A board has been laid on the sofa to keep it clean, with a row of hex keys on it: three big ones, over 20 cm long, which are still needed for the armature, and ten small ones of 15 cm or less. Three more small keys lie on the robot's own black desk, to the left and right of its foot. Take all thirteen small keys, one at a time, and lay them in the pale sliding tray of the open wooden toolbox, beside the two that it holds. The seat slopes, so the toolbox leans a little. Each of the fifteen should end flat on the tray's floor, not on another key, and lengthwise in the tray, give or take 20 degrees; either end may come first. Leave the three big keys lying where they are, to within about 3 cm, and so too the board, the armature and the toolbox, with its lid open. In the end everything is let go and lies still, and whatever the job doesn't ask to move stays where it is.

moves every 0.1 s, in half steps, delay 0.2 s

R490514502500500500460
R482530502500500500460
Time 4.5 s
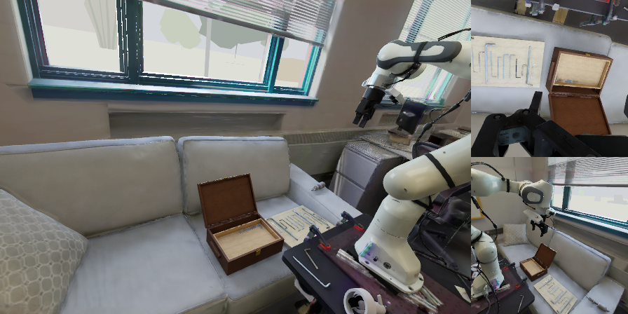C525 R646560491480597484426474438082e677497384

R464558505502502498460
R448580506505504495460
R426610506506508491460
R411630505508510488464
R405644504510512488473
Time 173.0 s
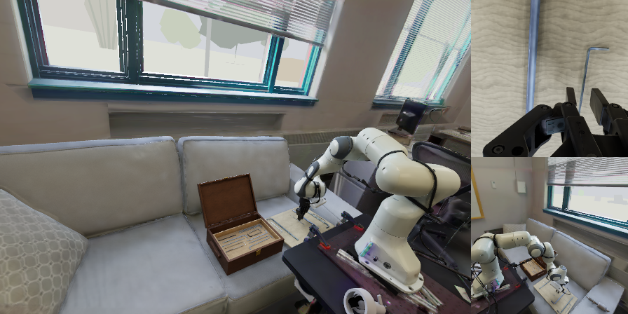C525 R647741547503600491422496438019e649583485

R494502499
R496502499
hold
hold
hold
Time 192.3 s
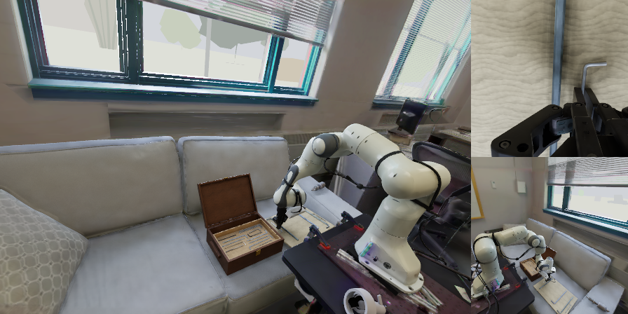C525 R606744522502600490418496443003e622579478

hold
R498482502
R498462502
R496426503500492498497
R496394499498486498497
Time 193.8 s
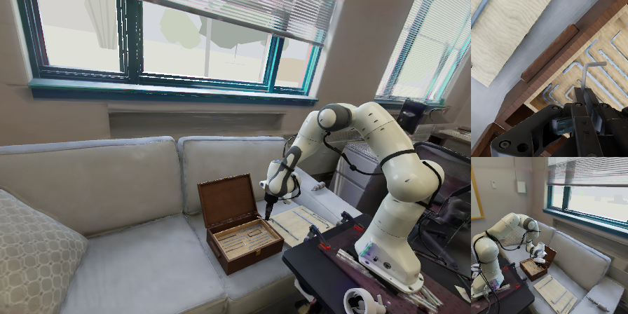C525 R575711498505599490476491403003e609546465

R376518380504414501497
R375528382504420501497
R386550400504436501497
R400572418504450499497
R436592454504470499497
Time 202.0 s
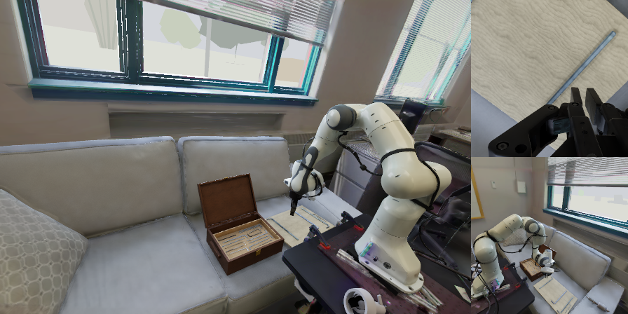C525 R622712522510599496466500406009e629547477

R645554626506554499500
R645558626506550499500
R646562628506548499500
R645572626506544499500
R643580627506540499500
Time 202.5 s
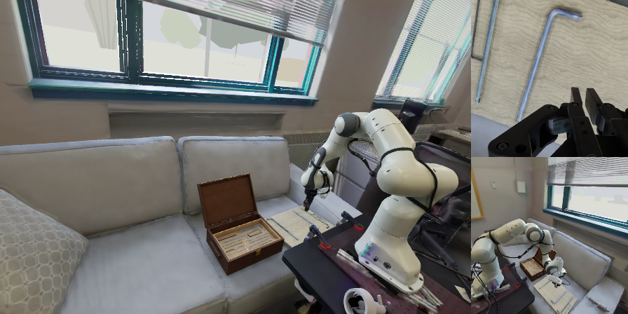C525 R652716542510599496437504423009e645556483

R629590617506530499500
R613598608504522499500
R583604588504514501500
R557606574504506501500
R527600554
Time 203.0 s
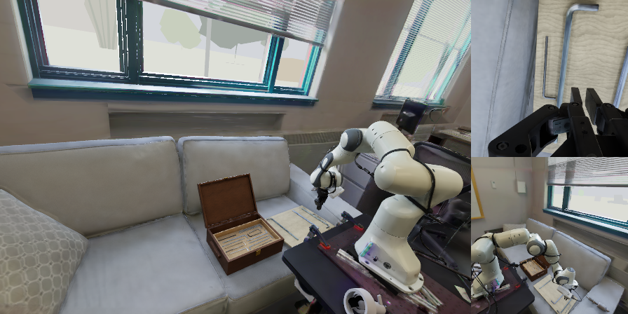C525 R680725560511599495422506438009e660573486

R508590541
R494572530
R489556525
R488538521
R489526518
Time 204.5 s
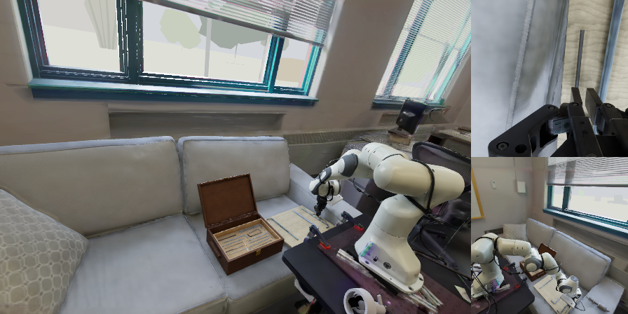C525 R686743567510599496421506439009e665601481

hold
R499500496
R499500494
R499500496
R499500496
R501500496
R501500496
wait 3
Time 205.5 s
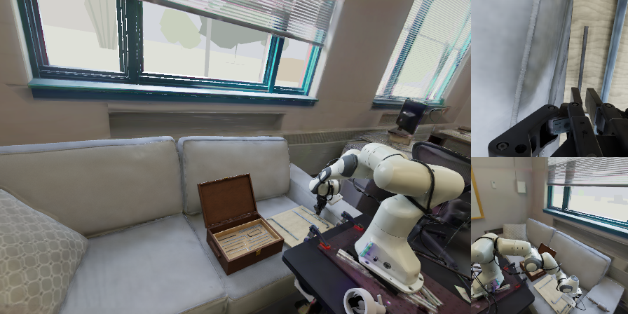C525 R686742568511599497421506439009e664601481

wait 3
R500502502500502500506
R502508502502504500506
R503510504502504500505
R502514502
R502518502
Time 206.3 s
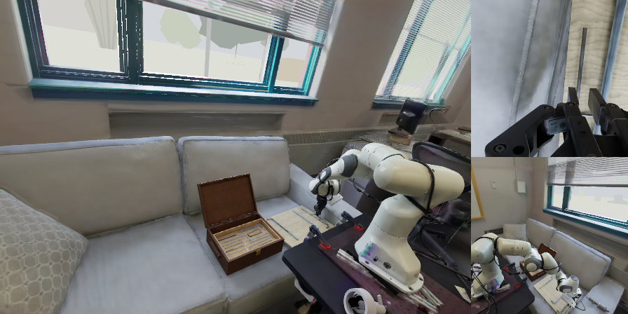C525 R686742567510599496421506439015e664601481

R503520504
R503520505
R502518508
R502518508
R502516510
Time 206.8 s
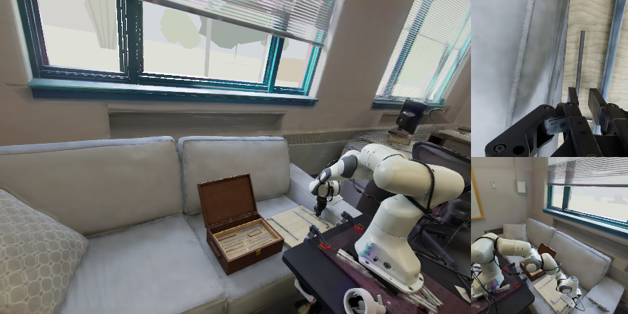C525 R686744566510599496421506440015e664602480

R504514509
R504512509
R504512507
R504510507
R504508509
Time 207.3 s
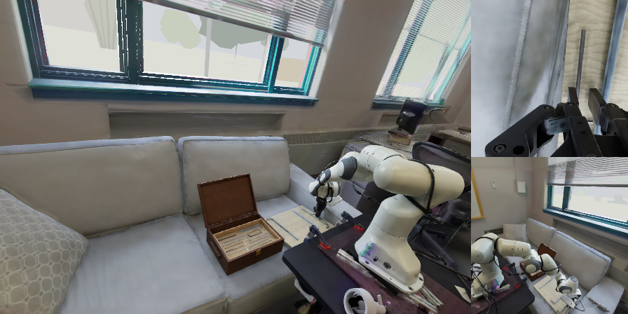C525 R686745567511599496421506439015e664604479

R504502511
R504498511
R503500504
R501504496
R498508492
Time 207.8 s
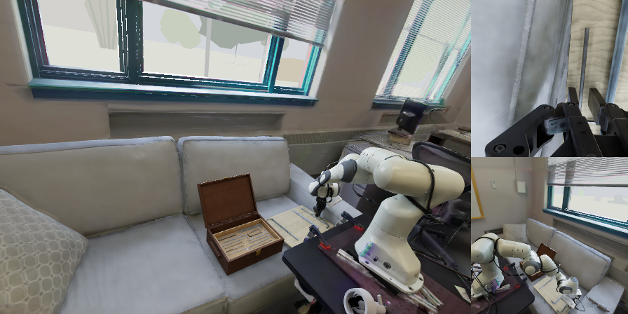C525 R687745568511599498420507441015e665607478

R496508491
R496506493
R496506493
R497502495
hold
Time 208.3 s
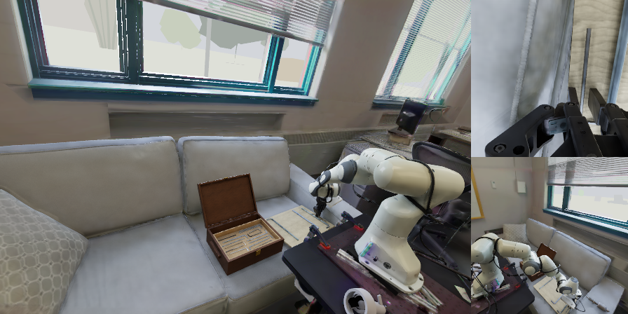C525 R687746568511599497420507441015e665608478

hold
R498494502
R499494504
R499494504500498500485
R499494504500498500485
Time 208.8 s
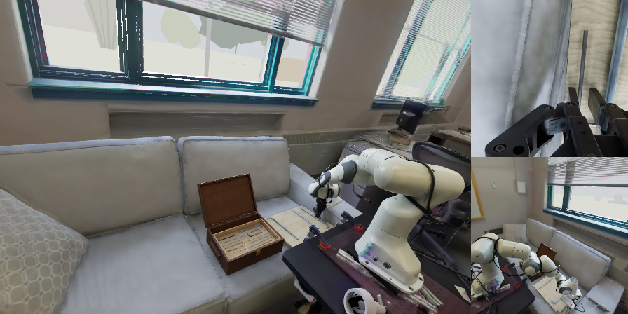C525 R687747567511599497420507441015e665608478

R499494504500498500487
R503494504
R503494504
R503494504
R503494504
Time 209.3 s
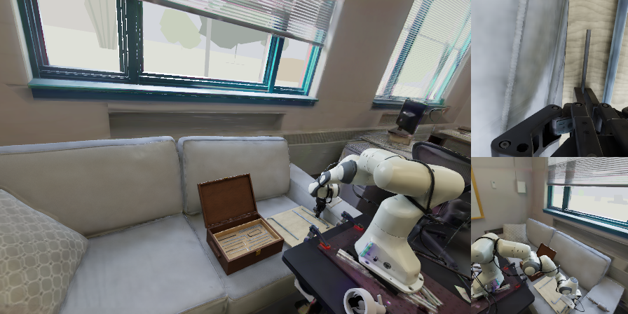C525 R686747567510599497420506441003e665608478

R503494504
R503494504
R503496504
R503478504
R501460504
R492428500
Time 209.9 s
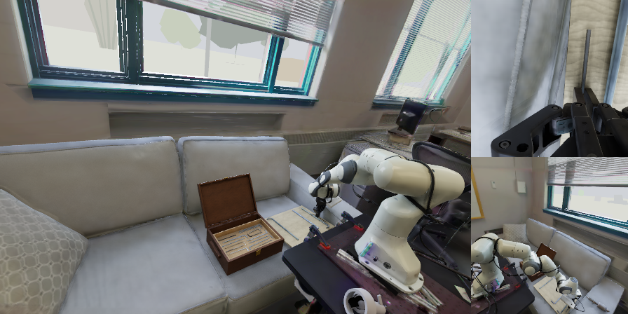C525 R686746568511599497420507440003e665607478

R478402492
R433390460498492500497
R394386429496484501497
R361400393492476502497
R347420355488472502497
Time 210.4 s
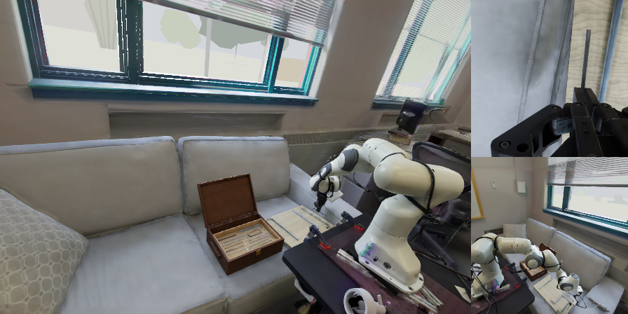C525 R684734571511599500422508439003e662592483

R347446326486470501497
R357456324488466500497
R361454344492464500497
R363448364494462501497
R363448376496458501497
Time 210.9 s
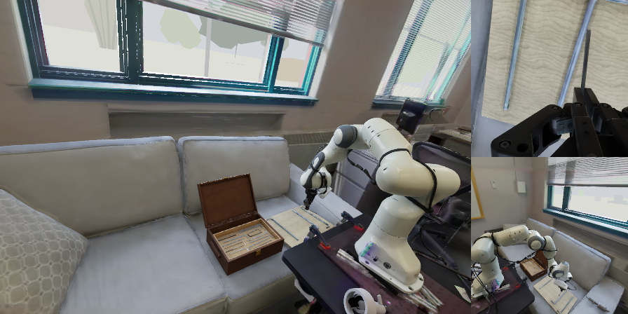C525 R654724552510599497435504424003e647567485

R365450384498456500497
R368454388498454500497
R368458389498454502497
R368462391498454502497
R369464393498452502497
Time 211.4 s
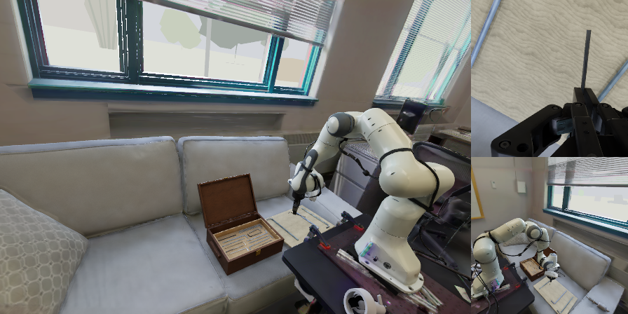C525 R624718529509599495460500409003e631554480

R367468396500452502497
R366470398500452502497
R366474400500452502497
R366476402500454502497
R366480402500454502497
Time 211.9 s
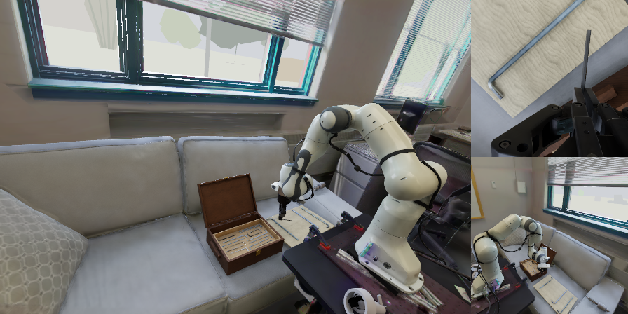C525 R596714507509599495491496401003e616548471

R367482404500456502497
R366486402498458502497
R366490402498460500497
R367496406498462500497
R362502411500464500497
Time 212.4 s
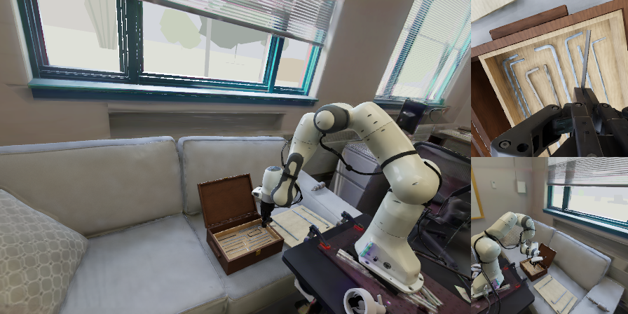C525 R569712484508600495521494402003e602546459

R360516411500468500497
R360534411502472500497
R379564426502480498497
R401588442502486498497
R437604472
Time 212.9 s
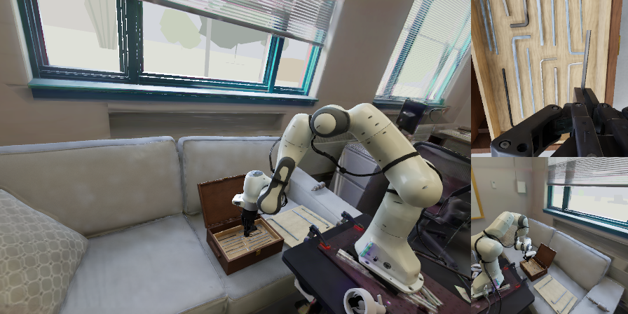C525 R544711463508600495543492410003e592548448

R466610494
R484596499504506499497
R487578496504508501497
R485558495504508501497
R480544494507506503497
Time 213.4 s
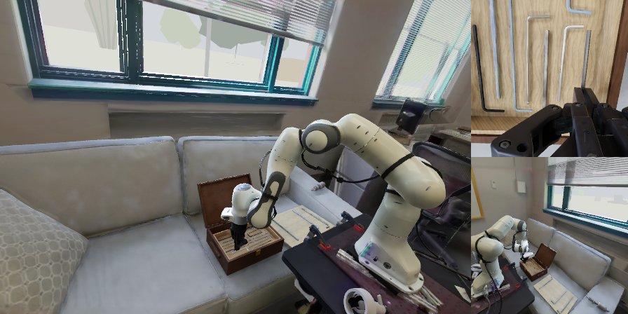C525 R536725454510599494549490414003e585561443

R480536500507506503497
R484532501507506503497
R487530505505506503497
R489528506505506503497
R489524506505506503497
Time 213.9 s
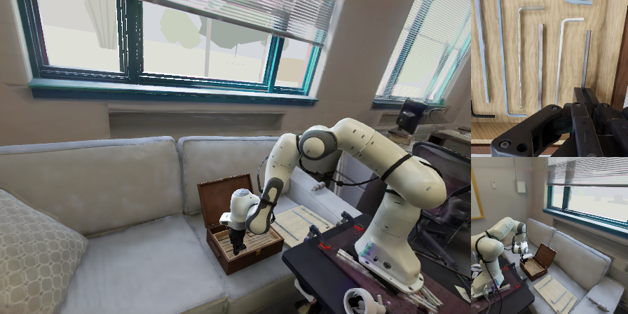C525 R535729452510599494549490413003e584566442

R489522506505506503497
R489520506505506503497
R489518506505506503497
R491516508504504501497
R493512507
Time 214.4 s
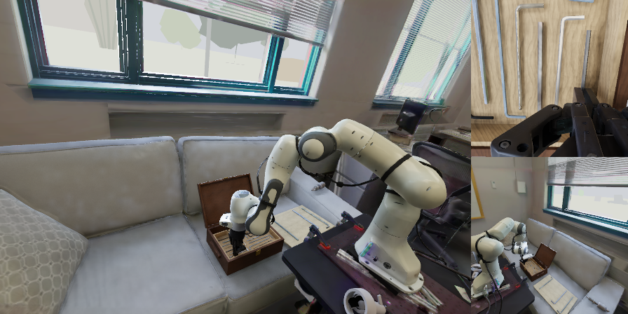C525 R535731451509599494548491413003e584567441

R495506507
R495500505
R499498504
hold
R504498499
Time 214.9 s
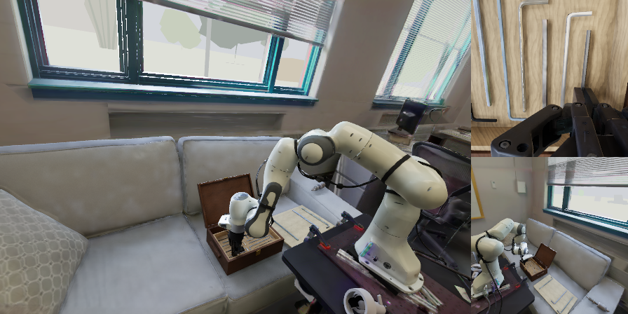C525 R534733452509600496547493412003e583570440

R504498497
R504498497
R504498497
R504498497
R504498497
R504498497
R504498497
R504498497
R504498497
R502498498
R502496498
R500496498
R500496498
R500496498
R500496498500500500514
R500496500500500500506
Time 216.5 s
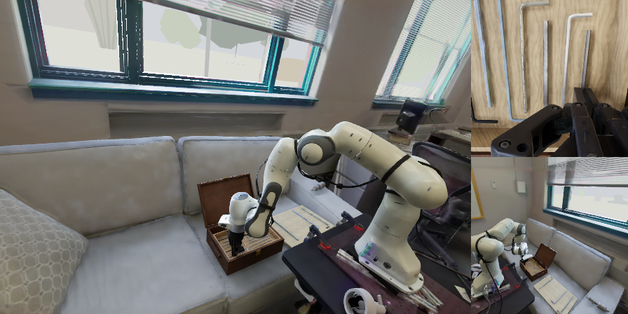C525 R534733453509600496547493412003e583570440

hold
hold
hold
hold
hold
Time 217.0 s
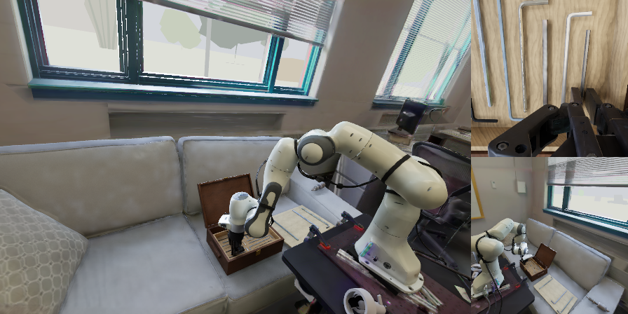C525 R534733452509600496547492412009e583569440

hold
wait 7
R500488500
R498474502
R496448503500504500500
R496424503500508500500
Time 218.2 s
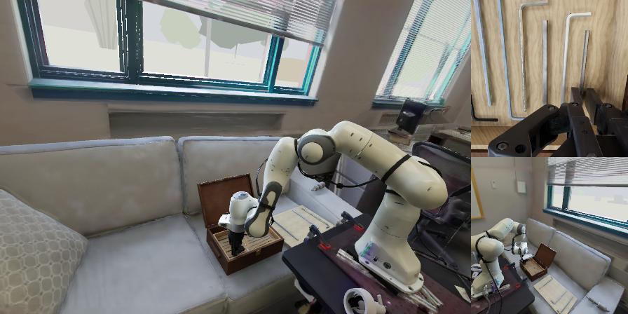C525 R534732452509600496547492412009e583568440

R504396507502530500500
R513376514502552500500
R531364522504576499527
R547362531504590499527
R563366541506604499525
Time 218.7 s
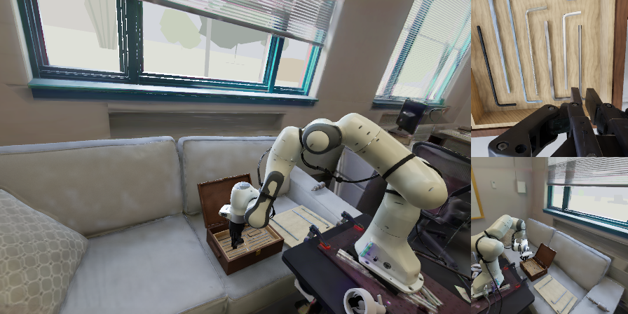C525 R532719455506600496533494406010e585556440

R570370545506612499517
R575376548508616500509
R573380551508616500500
R573386551509612502500
R571388551509608502500
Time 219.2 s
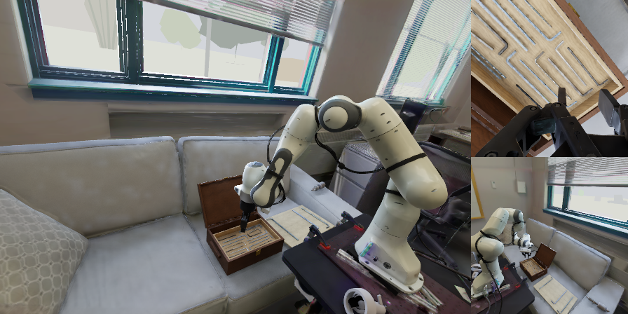C525 R542696464504600495469496405036e592535437

R574390553509596502500
R574392555507586503500
R569400550504558501500
R564408544502536502500
R552422535500520500500
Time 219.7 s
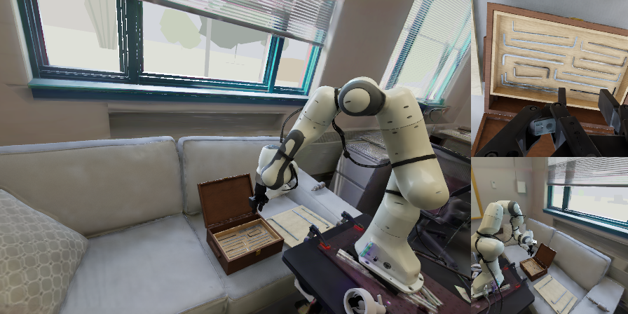C525 R555677475500600499420499440036e602519433

R542434528500512500500
R531450522500506500500
R524462520
R517474515
R513480514
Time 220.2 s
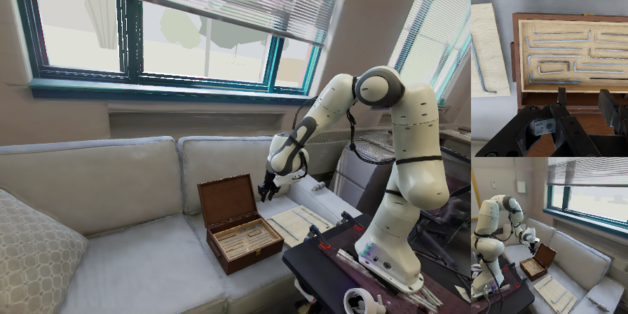C525 R564665482499600499413499450036e612510431

R509486513
R507490513
R505492513
R505494513
R505494513
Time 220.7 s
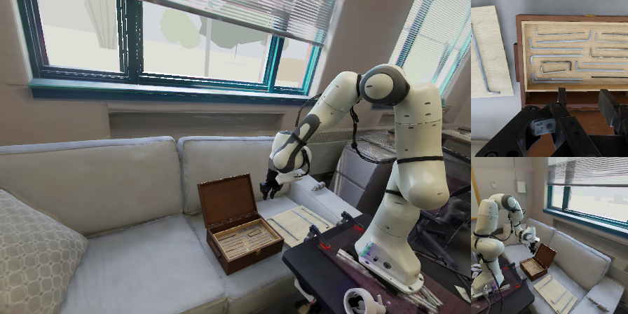C525 R565663482499600499413498451036e614508430

R503494514
R502494512
R500494510
R497496505
R495498503
R494502501
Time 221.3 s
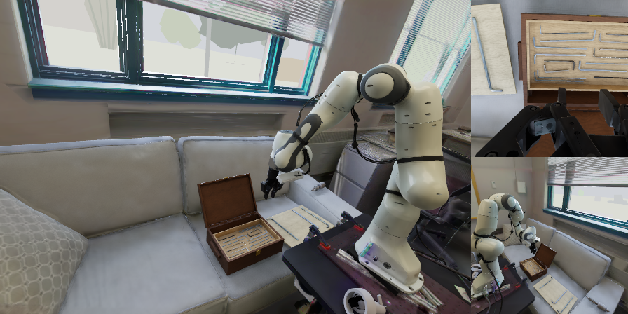C525 R567662483500600500414499449036e615507431

R494502499
R496504499
R496504499
R498504498
R498504498
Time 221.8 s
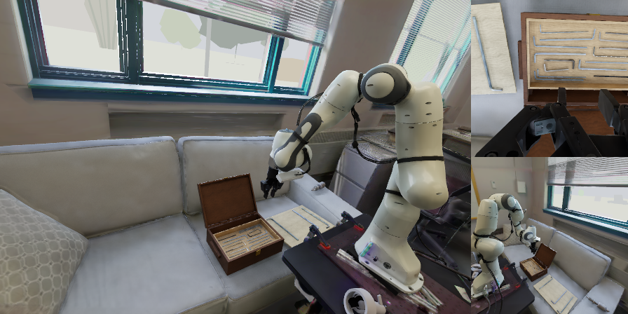C525 R566662484500600500414499450036e615507431

R498504498
R498504500
R498504500
R500504502
R500504502
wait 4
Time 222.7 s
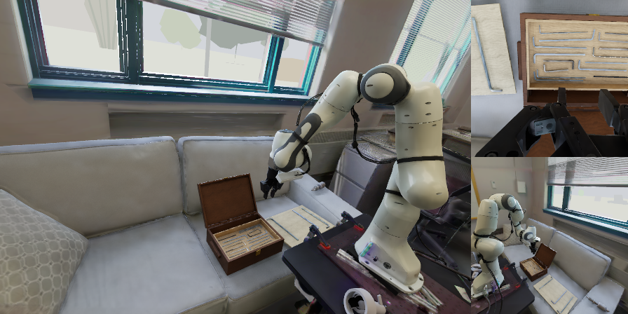C525 R566662483500600499413499450036e615507431

hold
hold
hold
hold
hold
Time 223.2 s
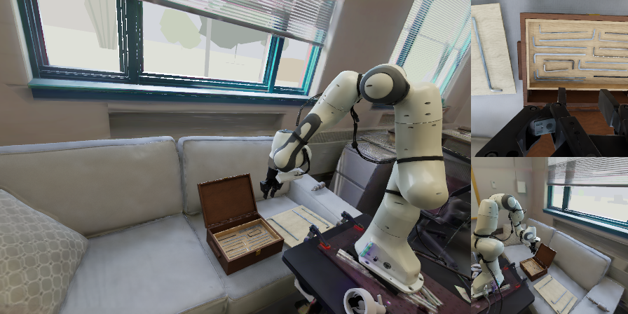C525 R566662484500600499413500450036e615508431

hold
hold
hold
hold
hold
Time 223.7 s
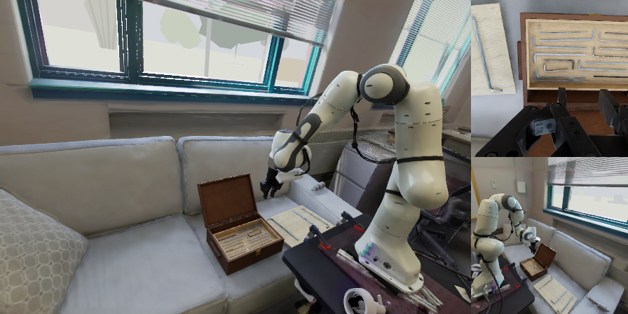C525 R566662484500600499413500450036e615508431

hold
hold
